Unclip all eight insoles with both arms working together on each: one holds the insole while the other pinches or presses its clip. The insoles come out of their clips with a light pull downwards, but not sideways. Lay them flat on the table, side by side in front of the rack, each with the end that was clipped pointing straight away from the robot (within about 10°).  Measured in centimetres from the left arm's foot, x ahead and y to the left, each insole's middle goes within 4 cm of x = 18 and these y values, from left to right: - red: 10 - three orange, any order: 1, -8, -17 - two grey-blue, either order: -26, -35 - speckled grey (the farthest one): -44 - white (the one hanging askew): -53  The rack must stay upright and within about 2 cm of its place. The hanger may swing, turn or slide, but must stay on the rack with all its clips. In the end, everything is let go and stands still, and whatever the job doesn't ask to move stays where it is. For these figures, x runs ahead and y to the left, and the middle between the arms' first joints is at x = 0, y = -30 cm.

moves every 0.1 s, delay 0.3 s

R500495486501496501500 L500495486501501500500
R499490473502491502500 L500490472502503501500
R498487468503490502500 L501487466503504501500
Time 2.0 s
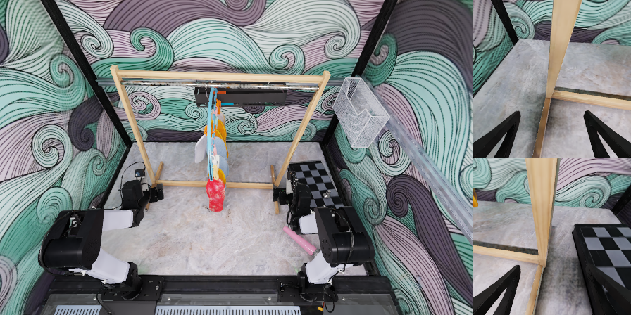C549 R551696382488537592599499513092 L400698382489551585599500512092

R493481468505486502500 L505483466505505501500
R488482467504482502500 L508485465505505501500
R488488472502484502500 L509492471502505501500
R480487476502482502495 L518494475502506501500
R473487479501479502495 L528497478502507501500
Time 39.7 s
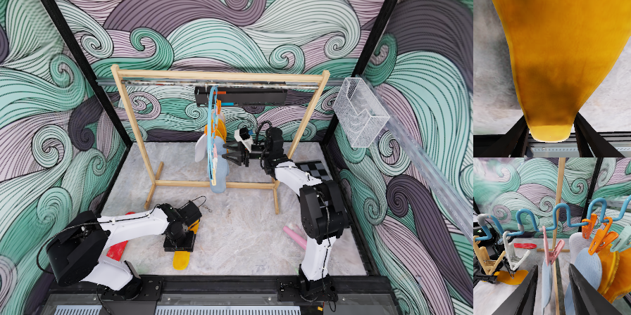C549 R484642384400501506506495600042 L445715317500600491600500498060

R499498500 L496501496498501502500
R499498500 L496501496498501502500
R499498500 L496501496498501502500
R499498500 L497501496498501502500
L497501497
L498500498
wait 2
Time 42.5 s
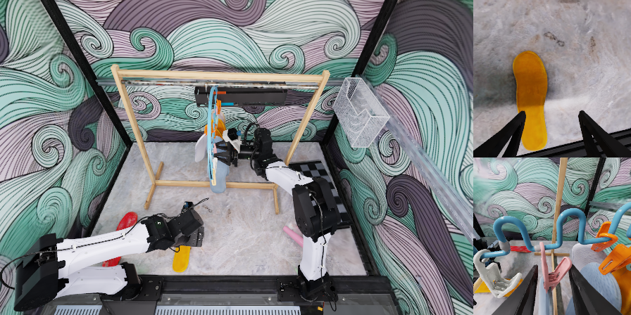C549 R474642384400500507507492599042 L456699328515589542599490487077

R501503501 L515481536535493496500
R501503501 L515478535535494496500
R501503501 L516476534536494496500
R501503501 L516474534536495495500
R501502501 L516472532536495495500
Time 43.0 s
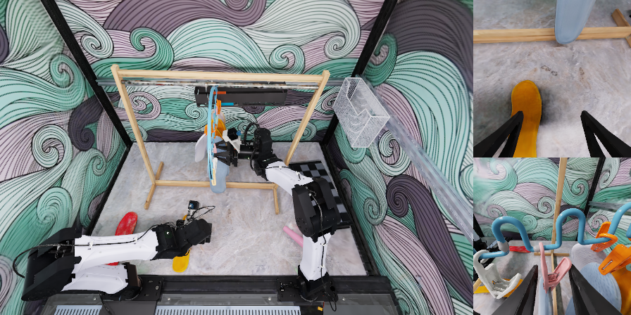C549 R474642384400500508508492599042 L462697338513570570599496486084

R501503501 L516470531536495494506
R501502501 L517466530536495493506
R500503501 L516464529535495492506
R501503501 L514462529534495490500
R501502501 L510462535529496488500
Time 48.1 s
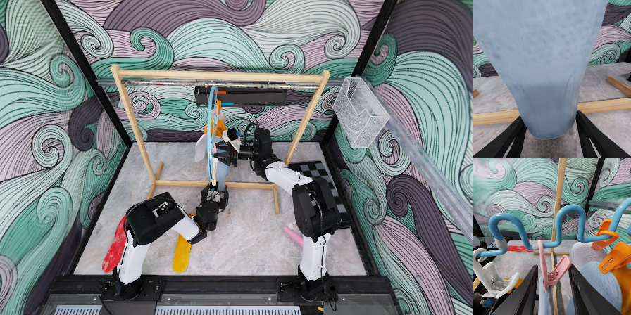C549 R474642384400500508508493599042 L477693380510511599599507490068

L501489501504500495500
L500489501504500495500
R501500500500500500492 L501489500504500495500
R501500500500500500492 L501489500504500495500
R500500500500500500484 L500489500504500495500
R500500500500500500484 L500489501504500495500
R500499500500500500484 L500489501504500495500
R500499501500500500486 L500489500504500495500
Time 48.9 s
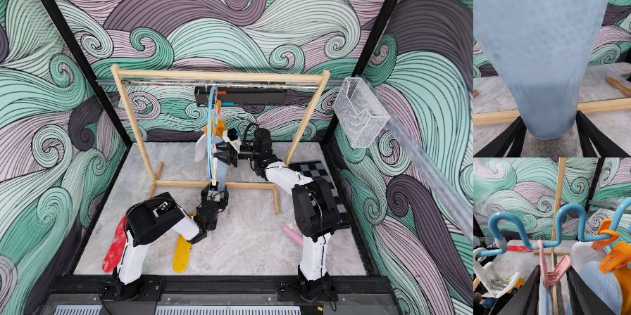C549 R474642384400501508508493599032 L477693380510511599599507490068

R500500500500500500489 L500489500504500495500
R500499501500500500492 L500489500504500495500
R500500501500500500492 L501489500504500495500
L500489500504500495500
L500489500503500496500
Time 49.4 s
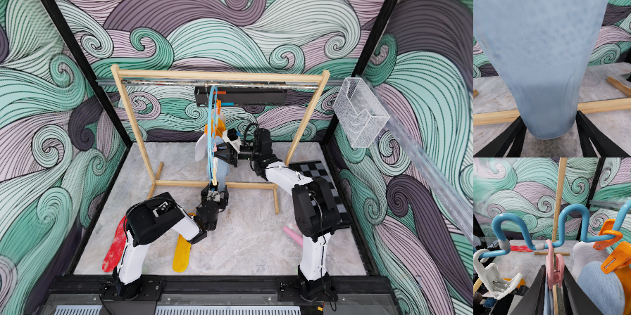C549 R474642384400501508507493599020 L477693380510511599599507490068

L500489500503500496500
L500490500503500496500
L500490500503500496500
L500490500503500496500
L500490500503500496500
L500489500503500496500
L500501500502500498500
L500512499500500501500
L499516492496500501500
L499517484491499501500
L496513472484498501500
L495507462478498501500
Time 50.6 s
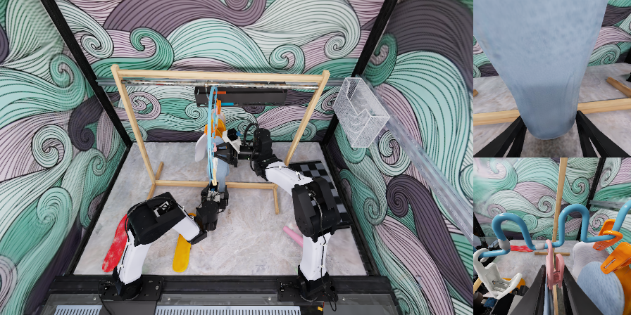C549 R474642384400500507507493599020 L477694380510511599599507490068

L494500458476496500500
L491506457473495502500
R500496499501501500514 L489519457470494506500
R501492498502501501514 L490524457469494508500
R502488496503500501517 L492522456469494507500
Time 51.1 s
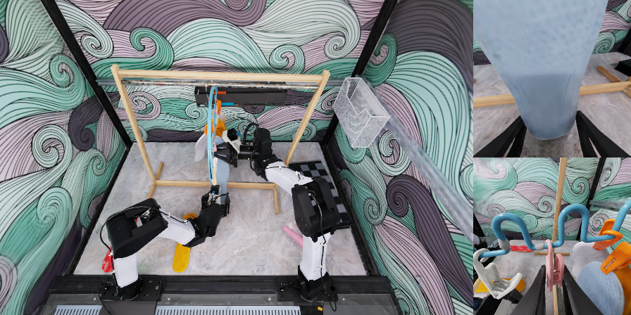C549 R474642384400500507507493599020 L479693369513529595599503486068

R503483494504500502508 L494520454469495506500
R503481492504500502508 L494517454469495506500
R503478491505499502500 L494514454469495506500
R509478491505499502500 L494512454469495505500
R516477490505499502500 L494512453470496506500
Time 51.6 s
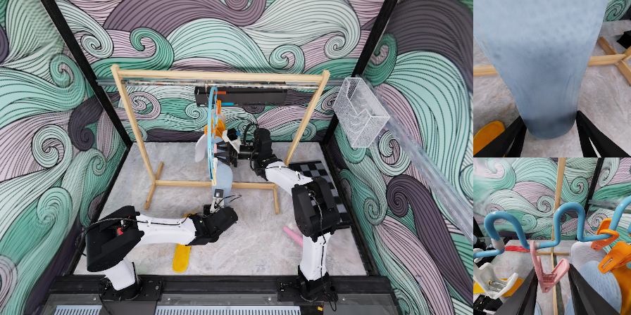C549 R474643384400501508508493599040 L482697354509560579599502487068

R523477488505499502500 L493515451469496507500
R529478487505499502500 L494516451469496507500
R531481486504498501500 L494517451469496508500
R530484487503497501500 L494516451469497508500
R522485496502497501500 L496514451469497508500
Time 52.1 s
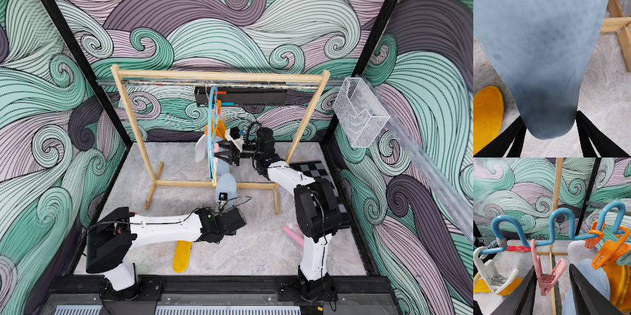C549 R477641385401500510510492599043 L486698340507583555599499489068

R513488503501497501500 L496512451469497508500
R505488510499497501500 L497511451469497508500
R500489517498497501500 L496511450470497508500
R500495522496498500500 L495518457475497507500
R501497523494498500500 L492525465479498507500
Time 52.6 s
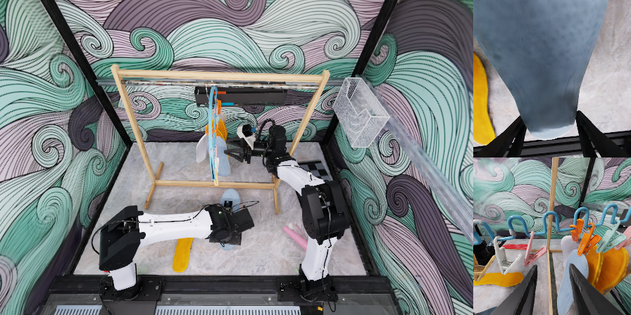C549 R486639387401500512512491599043 L490702325504597523600498490068

R501497522494498500500 L491531477486498507500
R501496518494498500500 L489533485491498506500
R501495513495498500500 L489532490495498506500
R499495510495498500500 L494522494497498505500
R498495508496498500500 L500513498498498504500
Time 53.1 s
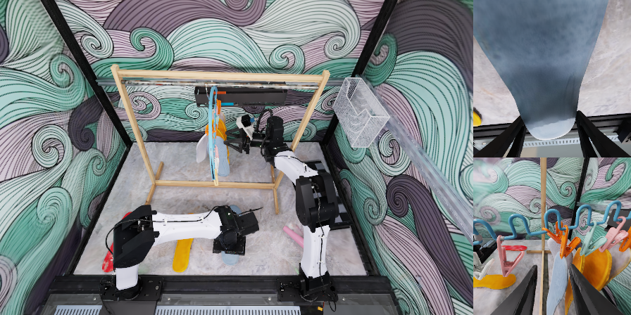C549 R485638400401500512512494599043 L492709313502600498600498492068

R497495507496498500500 L501507499498499504500
R498496503497498501500 L501503499499499504500
R496496500497498501500 L498502498499499504500
R494495497 L494503496498499505500
R492493497 L491504496498499505500
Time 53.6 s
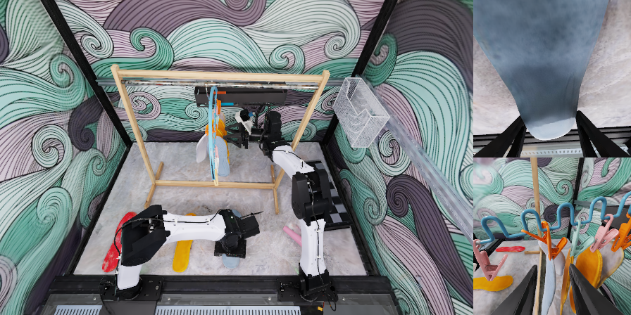C549 R485638405401501512512497599043 L493714313501600496600498492068

R491492498 L491504496498499505500
R491492497 L491504496498499505500
R493494497 L491504496498499505500
R496495497 L491504496498499505500
R498494497 L491504496499499505500
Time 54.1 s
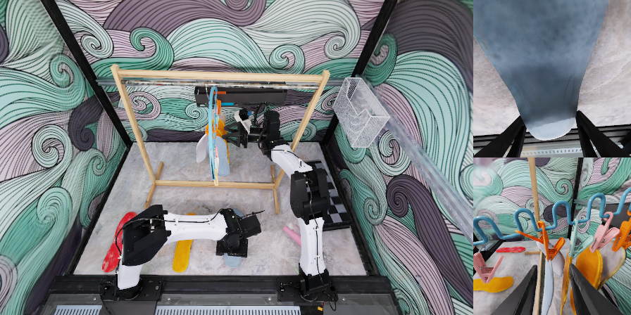C549 R483639406401500511511498599043 L494714313502600496600497492068

R498494497 L493503497499499504500
R498494497 L495501498500499503500
R498494497 L497501499
R498494497 L497501499
R498494497 L498501499
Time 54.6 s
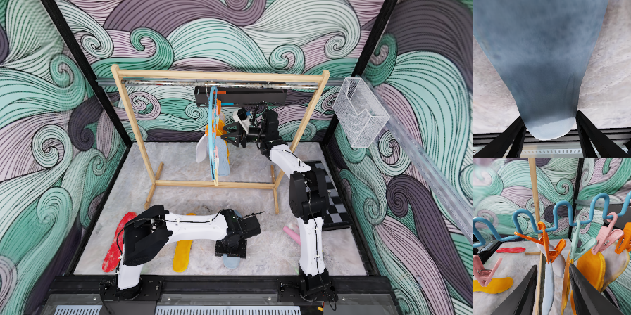C549 R482639406401500511511499599043 L493715313500600495600500493068

R498494497
R498495497 L498500500
R499496497 L498500500
R500497498 L498500500
R500497498
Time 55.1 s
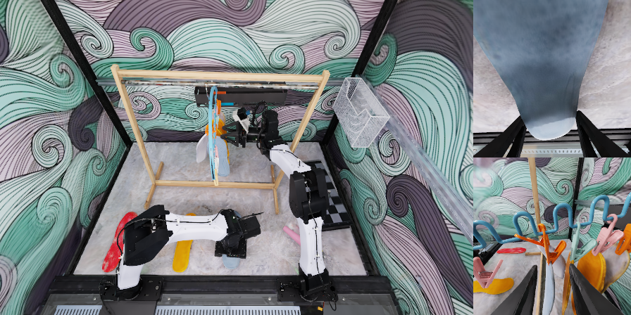C549 R482638405401500511511499599043 L493715312499600495600501493068

R500497498
R500497498
R500497498
R500497498
R500497498
R500497498
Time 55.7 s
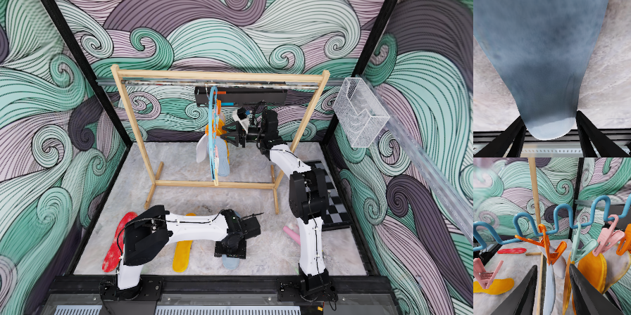C549 R482638405401500511511500599043 L492715312498600495600501493068

R500497498
R500497498
R498497499502500500500 L500498501500500499514
R495498500502501500500 L501496501500500499514
R493498501503502500500 L504483502502500494509
R492498502503503500500 L508469503503500490500
R492498504504503500500 L510457505506500487500
R493498505504503500500 L511449507508500484500
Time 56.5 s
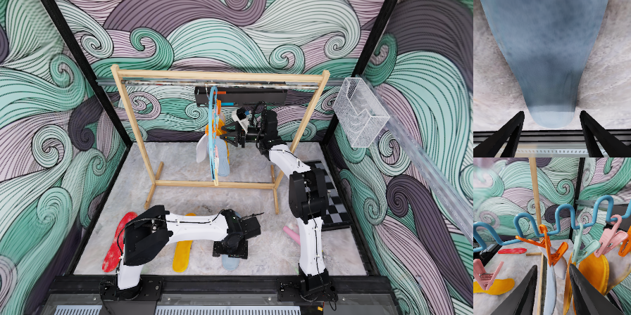C549 R481638405401500510510500599043 L492715312498600495600502493081

R493498506504503500500 L504457514513500487500
R493501506503503499500 L497469521518500491500
R492504507502503499500 L491482527523499495500
R491507507 L488488531526499496500
R491508508 L489487535529499496500
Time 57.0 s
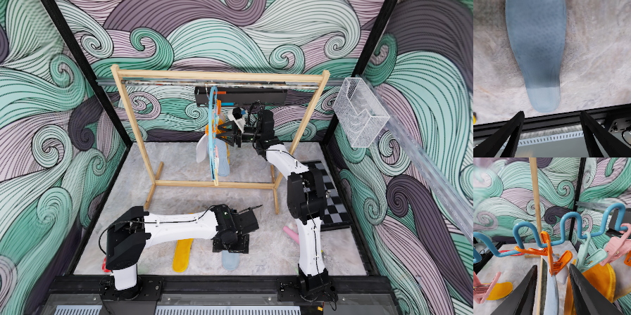C549 R477636404401500511511498599043 L495702315511599504599490493081

R491511508 L491483538531499494500
R492512509 L493480540532500494505
R492511508 L493479540532500494505
R494510508 L494479541532500494500
R497510507 L494478541533500494500
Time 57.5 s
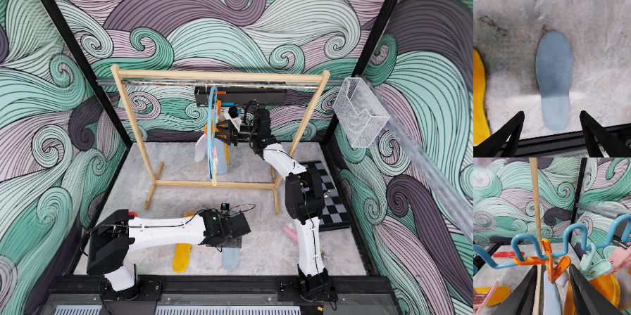C549 R474635404401499512512497599043 L488700325510594532599492492082

R499510507 L494477541533499493500
R499509507 L494475541534499493500
R500509507 L494472542534499492500
R500510507 L494470543534498492500
R500510507 L493468544534498491500
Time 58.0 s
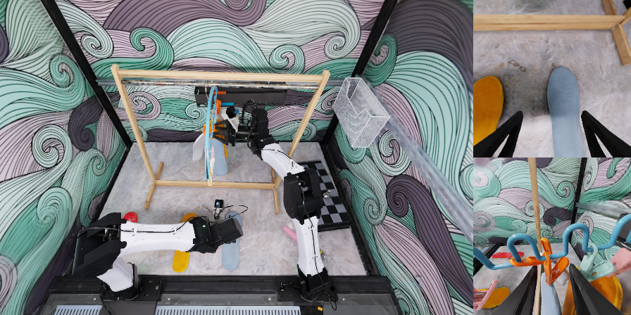C549 R472635405401500512512497599043 L483698337512576564599495488085

R499509507 L494466542535498491500
R500509507 L493465541535498491505
R500509507 L494464541535498491505
R500509507 L494466541534498491500
R500509507 L493466540533498491500
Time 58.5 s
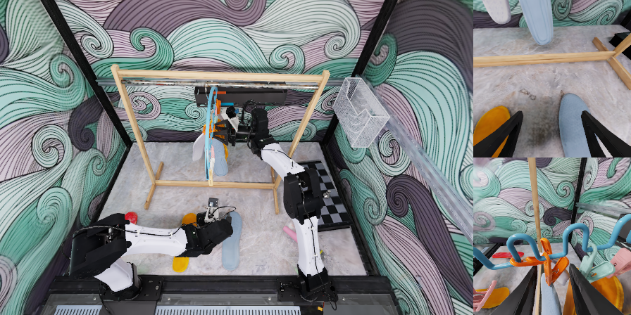C549 R472635405401500512512497599043 L478695350514549586599497486087

R500509507 L496462541531499490500
R500509506 L497459542530499488500
R500506504 L500459544526500487500
R500503502 L505460545523502486500
R501500500 L508461532518504487500
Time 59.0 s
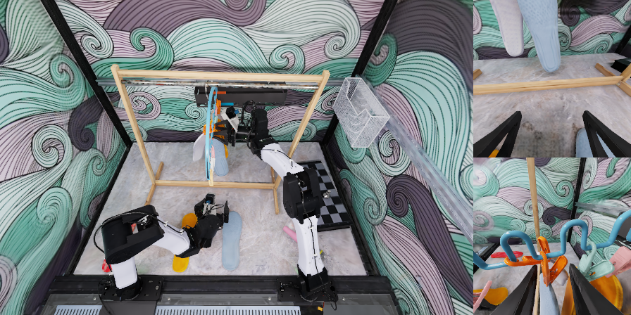C549 R472636406401500513513497599043 L475694363512523597599500488089

L509466531515505488500
L510474532512505490500
L508480530510504492500
L507483532508504493500
L507484531507505494500
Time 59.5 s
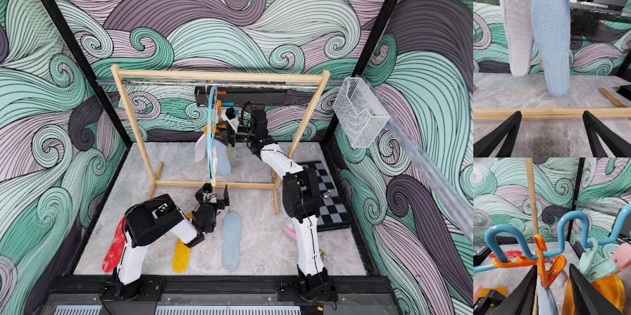C549 R472638406401500514514497599043 L476688379510504599599492490089

L507485525507505495500
L506489524505505496500
L506493521504505498500
L506492521503504498500
L504492519503504498500
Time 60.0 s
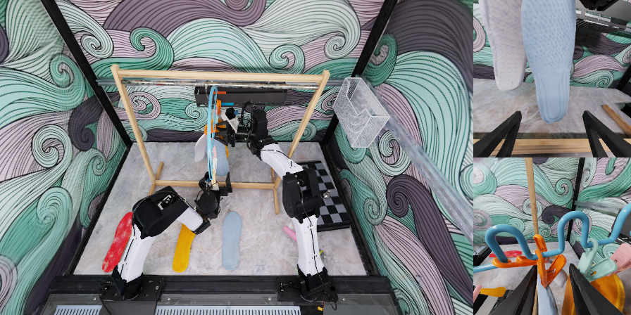C549 R472638406401500514514497599043 L478685392510497599598486490089

L504493516503504499500
L504494514503504499500
L503495512502504499500
L503494511502504499500
L502493510503503498500
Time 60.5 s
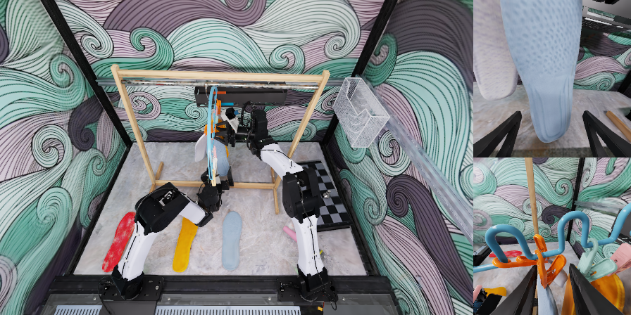C549 R472638406401500514514497599043 L479685399511496599598485489089

L502496507502503499500
L501500504501503500500
L501499502501503501500
L500497502502503500500
L500495502502503499500
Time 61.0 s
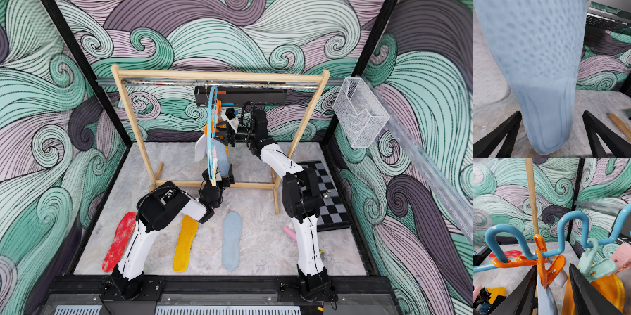C549 R472638406401500514514497599043 L480686402511498599598486489089

L500493502503503498500
L500492502503503498500
L500491502503503498500
L500491502503503498500
L500491502504503498500
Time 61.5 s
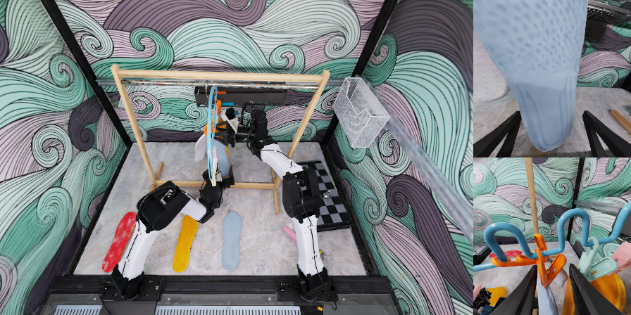C549 R472638406401501514514497599043 L480687402511500599599488489089

L500490502504503497500
L500489502504503497500
L499490502504503497500
L499489502504503497500
L499489502504503497500
L499489502504503497500
R498499499500497500500 L499490502504502497500
R497499498500495500500 L499490501504502497500
R495498498499493500500 L499489501504502497500
R494500499499491500500 L499489501504502497500
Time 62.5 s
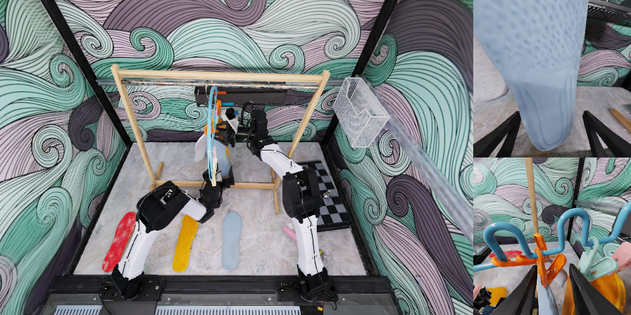C549 R472638406401501514514497599043 L480688402512501599599488488089

R493505500498491500500 L499490502504502497500
R493509501496491499500 L499489502504502497500
R495510501496493499500 L499489501504502497500
R496509501496495499500 L500489501504502497500
R498510502496497499500 L499489501504502498500
